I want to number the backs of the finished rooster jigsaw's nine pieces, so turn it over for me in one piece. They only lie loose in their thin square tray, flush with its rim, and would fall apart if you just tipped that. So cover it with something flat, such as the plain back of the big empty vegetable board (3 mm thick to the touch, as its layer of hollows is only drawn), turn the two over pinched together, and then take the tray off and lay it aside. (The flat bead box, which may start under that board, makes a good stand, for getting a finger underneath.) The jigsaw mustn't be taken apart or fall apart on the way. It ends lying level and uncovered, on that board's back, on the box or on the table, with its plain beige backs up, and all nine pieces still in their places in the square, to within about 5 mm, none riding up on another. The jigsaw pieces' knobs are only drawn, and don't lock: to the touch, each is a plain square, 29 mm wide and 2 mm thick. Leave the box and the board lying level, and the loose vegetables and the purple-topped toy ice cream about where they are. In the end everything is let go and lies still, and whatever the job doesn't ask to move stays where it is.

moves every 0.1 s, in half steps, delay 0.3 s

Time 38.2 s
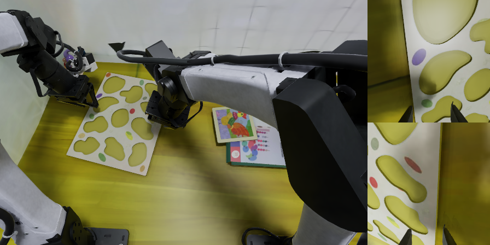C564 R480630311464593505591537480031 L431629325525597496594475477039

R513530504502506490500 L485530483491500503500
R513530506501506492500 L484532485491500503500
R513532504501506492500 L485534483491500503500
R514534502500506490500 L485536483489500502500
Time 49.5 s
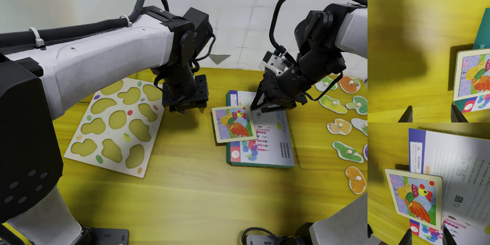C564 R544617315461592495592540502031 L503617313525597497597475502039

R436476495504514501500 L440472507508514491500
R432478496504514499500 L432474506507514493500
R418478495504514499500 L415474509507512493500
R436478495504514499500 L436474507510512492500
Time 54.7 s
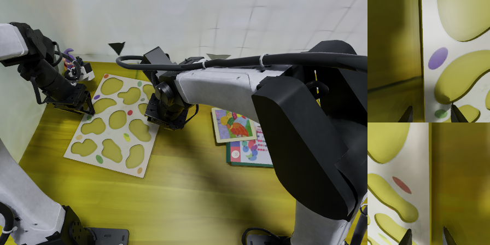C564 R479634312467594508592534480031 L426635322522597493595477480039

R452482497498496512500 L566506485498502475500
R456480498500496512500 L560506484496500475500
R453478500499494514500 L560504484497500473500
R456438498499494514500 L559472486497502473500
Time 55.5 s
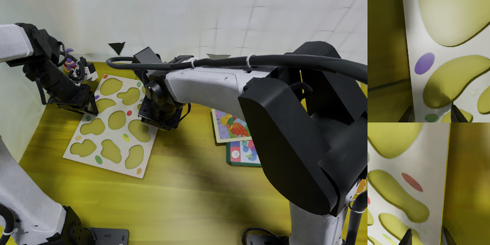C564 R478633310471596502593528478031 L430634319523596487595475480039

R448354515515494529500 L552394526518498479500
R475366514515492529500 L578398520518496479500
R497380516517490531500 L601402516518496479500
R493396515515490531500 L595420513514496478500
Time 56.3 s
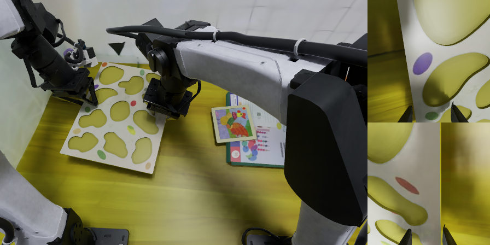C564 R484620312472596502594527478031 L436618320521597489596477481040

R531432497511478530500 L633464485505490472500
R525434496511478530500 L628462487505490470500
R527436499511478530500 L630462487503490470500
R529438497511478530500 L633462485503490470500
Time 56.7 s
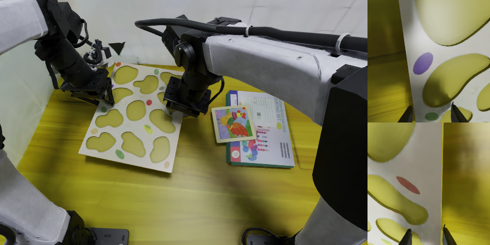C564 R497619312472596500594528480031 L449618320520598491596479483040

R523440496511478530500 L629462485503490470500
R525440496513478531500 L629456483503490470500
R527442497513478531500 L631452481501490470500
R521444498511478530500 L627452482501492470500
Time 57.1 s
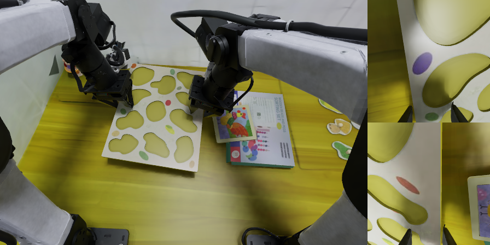C564 R512619313471596498594529483031 L463618318520598492597479487040

R522446500513478529500 L629458485503490470500
R526448501513478529500 L632462487503490470500
R521448498513478529500 L626464486503492470500
R522450500515478531500 L627462482501492472500
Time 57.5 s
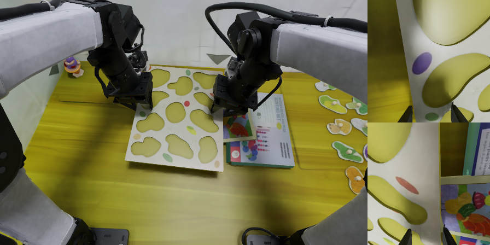C564 R523619313470595497595530486031 L474618316519598493597480491040

R524454502515478531500 L629462485499492471500
R520456502515480531500 L624462486499494473500
R521456506515480529500 L627460493501494474500
R525458507515480527500 L631460495501492474500
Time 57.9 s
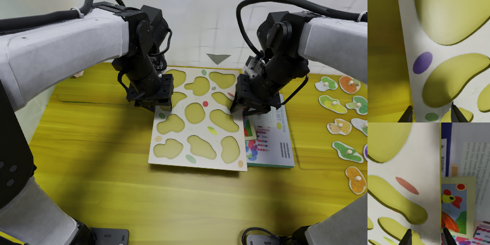C564 R536619313469595495595531490031 L487618314521598495598479495040

R520458512515482527500 L625460496500494476500
R523460518516482525500 L627458496500492476500
R528464523516482525500 L631458497502492476500
R524468523514482525500 L627458493500494476500
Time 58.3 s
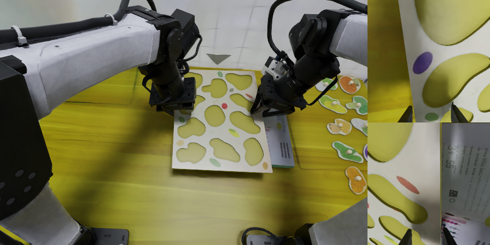C564 R549618312467594495594532494031 L500618312521598496598479498040

R529468521514482523500 L630460491500494476500
R529468521516482523500 L628460491500494476500
R525468521516484523500 L626458490500494476500
R498470520514486523500 L597458491500496476500
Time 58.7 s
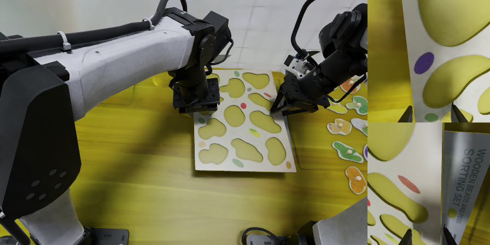C564 R561618313466594493594534498031 L512618312520598498598480502040

R488478520514488523500 L587466493500498476500
R484482520512490523500 L582472495500498476500
R489486516510492522500 L588476496500500476500
R485484516511492520500 L582474497500502476500
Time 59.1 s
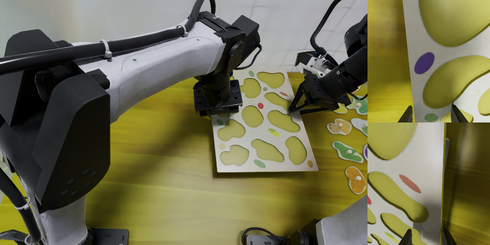C564 R570618314466594494594534503031 L522618311520598499598480506040

R475486516511494520500 L573472499502502476500
R467486516511496520500 L565470502505504474500
R464490518511496520500 L560472503505504474500
R461492515509496520500 L557476500503504474500
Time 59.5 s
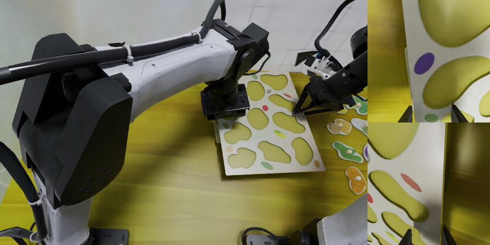C564 R574620314465594493594535505031 L526622310519598498598481508040

R455496510506498521500 L554482495500506476500
R454496508506498523500 L550488491498506477500
R450494505504498523500 L549486488498506479500
R451490503504498525500 L547482486496506479500
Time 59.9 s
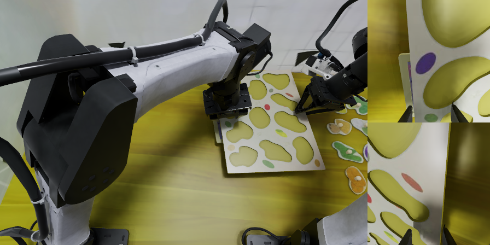C564 R576621315467594495594533506031 L527622312521598501597479508040

R451488503504498525500 L549478487498506479500
R451486503504498525500 L549476487498506479500
R451486503504498525500 L547476486498506479500
R451486503506498523500 L549476487498506479500
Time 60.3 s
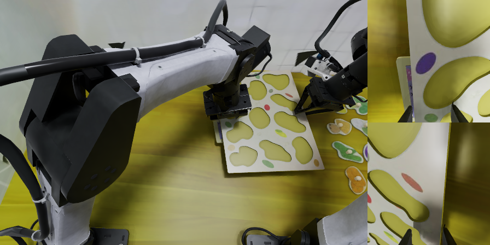C564 R576622315467594495594533506031 L527624312521598501597479509040

R451486503506498523500 L549476487498508479500
R451484503504498525500 L549476487498508477500
R450482505506498523500 L549474487498508477500
R450482505506498523500 L549474487498508477500
R450482505504498525500 L549472487498508479500
R450482505506498525500 L549472487498508479500
R449490503506498523500 L547476486498508477500
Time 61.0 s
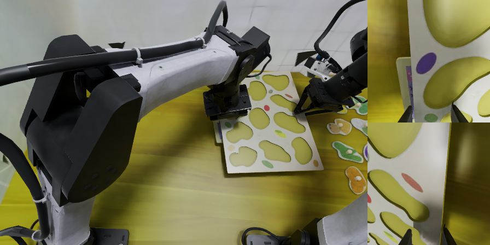C564 R576623315467594495594533506031 L527624312521598501597479509040

R449498499506500523500 L547480486498510477500
R448504497504502525500 L546482484498512477500
R446502496504502525500 L545480486498512477500
R447502501506502525500 L547480486498512477500
R449502501506502525500 L549480488498512477500
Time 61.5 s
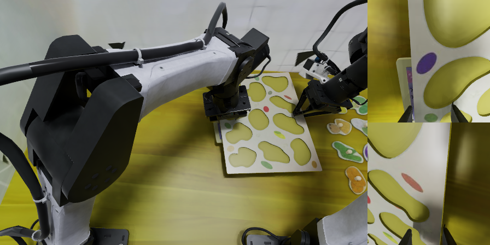C564 R576625314467594495594533506031 L527625312520598501597480509040

R449494503504502525500 L549478488498510477500
R449488503504502525500 L549478488498510477500
R460488505503502519500 L536484490497508481500
R473490503503502515500 L525488494498506487500
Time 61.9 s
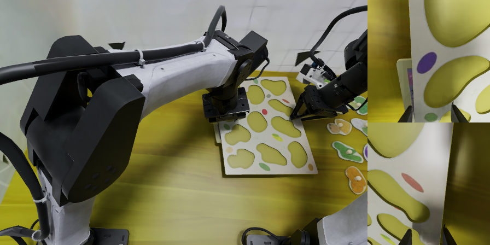C564 R576628314467594495594533506031 L527626311520598501598479508040

R485488505504502511500 L513488496499506492500
R495486505503502507500 L502490498499504494500
R505478505503502505500 L494484499499504496500
R513472506 L484478499
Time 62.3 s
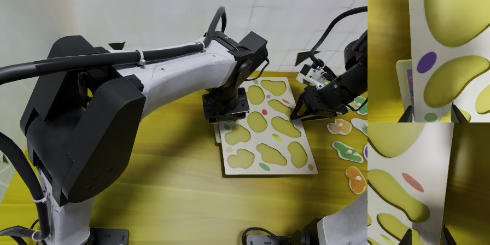C564 R576628314467594495594533506031 L527626311521598501598479508040

R516446511506502503500 L470474497502504480500
R517424517508500501500 L458472495503504462500
R515408521510500500500 L453462502503502450500
R516402523514500499500 L455460500504502446500
R513400517516500499500 L474468495502506443500
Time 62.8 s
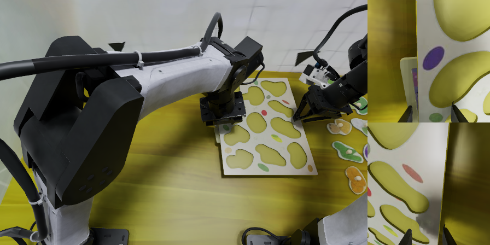C564 R576623312465593491594535504031 L524628310526597501596474507040

R510396512519498497500 L486472489502508443500
R498390500525496494500 L494476489502510443500
R489382492534494494500 L496476489502508443500
R487398492532496494500 L500470490500508455500
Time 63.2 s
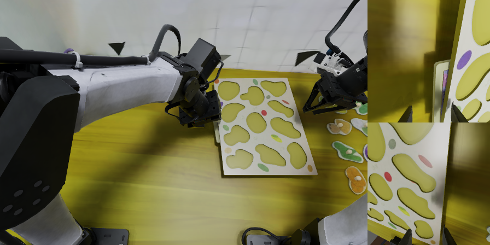C564 R578613312464593489593536503031 L517629311550587505586450508040

R475412481534494494500 L502470490499508459500
R461424467535492496500 L507466495504508456500
R455430457533492498500 L503472496504506458500
R449428456537490497500 L497480491499504459500
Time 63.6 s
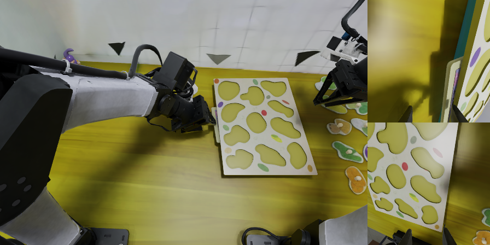C564 R576601310468595499594532508031 L516631310567574504574433507040

R443432453539488497500 L497486491497504459500
R441438455535488496500 L494494489495504462500
R441438455537488497500 L497502485491506462500
R439440452537488497500 L499502486491506462500
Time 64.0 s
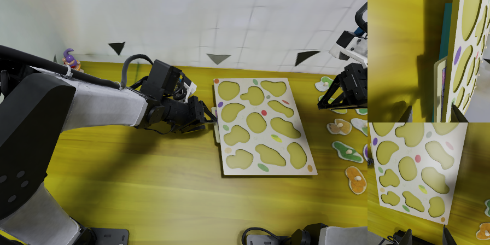C564 R571593301471595511595527514031 L517629312581558508558419501040

R443444453533488498500 L499500486490506464500
R441442453535490498500 L507498485487506473504
R440444449535490498500 L515494486487504479500
R444448451533492498500 L518492491491504484500
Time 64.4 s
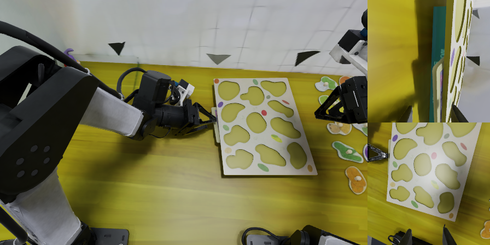C564 R563585293474593526595520524031 L517631312590542509542409499040

R444446449533492498500 L520494489490504488500
R446450450531494499500 L524494490492504490500
R450454450529496499500 L528494491496506491500
R468468464520500500500 L519494493497504493500
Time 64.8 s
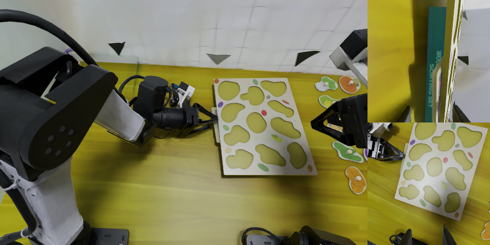C564 R555578286475589539594512532031 L519631312594534509534406502043

R477474469516502501500 L516494499497504495500
R480478474514502501500 L518494501
R478478474514500501500 L520492502501502494500
R482476474514502501500 L518494503
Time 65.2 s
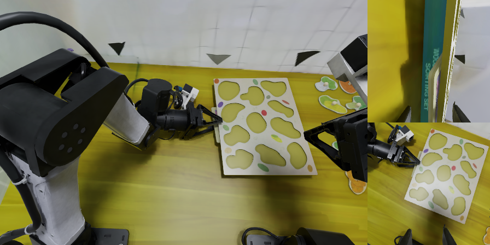C564 R548572279475584549593506537031 L522631311595531507531405504043

R488478477514504501500 L513494504
R491480482512504500500 L511494506
R493480484512504500500 L513494506
R493482484512504500500 L513494506
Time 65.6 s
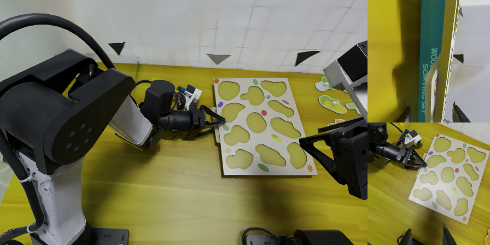C564 R545570276474581552591503540031 L524631310595530506529405504043

R493480484512504500500 L513494506503502496500
R499480486512506502500 L513494508
R504484491510508502500 L511494508
R505484493508506503500 L509494508
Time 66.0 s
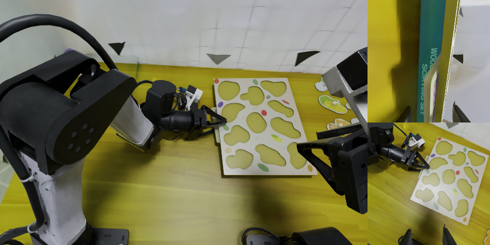C564 R542568273474579555591501542031 L525631310595529506529404505043

R503484494508504503500 L507494505
R501484494508504503500 L507494505
R501484494508502503500 L505494505
R501484494508502503500 L505494505
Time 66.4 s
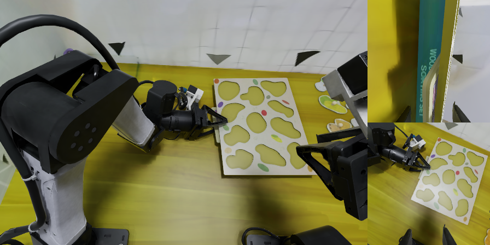C564 R542568273475579556591500541031 L525631311596529506529404505043

R499484494508502503500 L505494505
R499484494508502503500 L505494505
R501484494508502503500 L505494505
R501484494508502503500 L503494505
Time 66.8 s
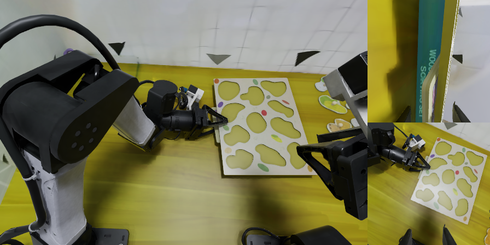C564 R543568273476579556592500540031 L525631311596529506529404505043

R501484494508500503500 L502494502
R501484494508500503500 L502494502
R499484494508500503500 L502494502
R501484494508500501500 L502494502
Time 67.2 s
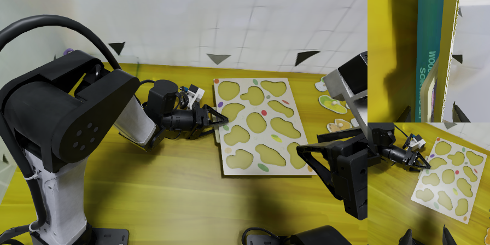C564 R543568273476579556592500540031 L526630311596528506528404504043

R501484494508500501500 L502494502
R501484494508500503500 L502494502
R501484494508500503500 L502494502
R499484494508500503500 L502496500
R499484494508500501500 L500496500
R501484494508500501500
R501484494508502503500
R501484494508502503500
R501484494508502503500
R501484494508502503500
R501484494508502503500
R501484494508502503500 L498496500500500498486
R501486496508500503500 L498498500501500496486
R499488496506500503500 L496496499501500496480
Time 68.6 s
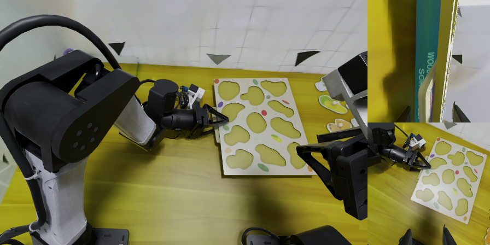C564 R543568273476579556592500540031 L526630311596529506528404504043

R498490498 L492500497496500497486
R498490500 L493498495495502495493
R498490500 L493492493496502489500
R498490500 L494488491495502485489
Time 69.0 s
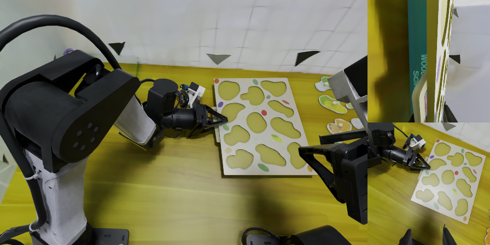C564 R543567272476578557592500539031 L526629312596526507526404501016

R498490500 L492490488491502484490
R498490500 L489492484486502485500
R498490500 L485496483486502487500
R498490500 L486486485488502488500
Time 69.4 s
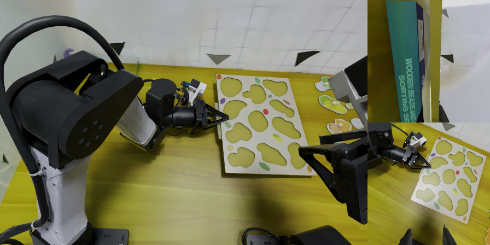C564 R543567272476578557592500539031 L528624313598517507517401497008

R498490500 L488476490490502486500
R498492500 L487474492490502488500
R500494500 L487478494487502492500
R500496500 L485490493489502496500
